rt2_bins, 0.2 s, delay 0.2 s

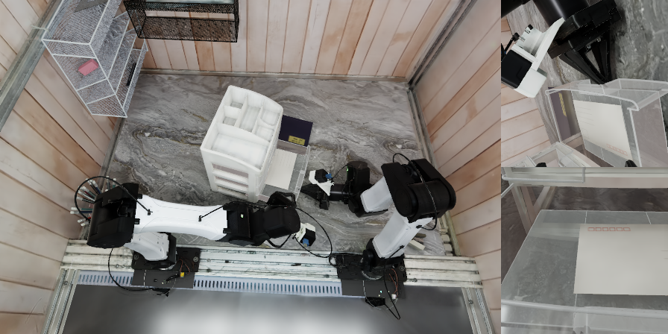R 234 -107 27, 19 93 -32, 98 -21 -2, 0. L 140 -46 145, 65 -47 -60, -48 35 -80, 46. Camera -166 42 934, 47 2 -88, 4 -100 0

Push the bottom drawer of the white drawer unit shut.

0 135 151 128 128 128 126 255 113 140 145 123 123 125 128
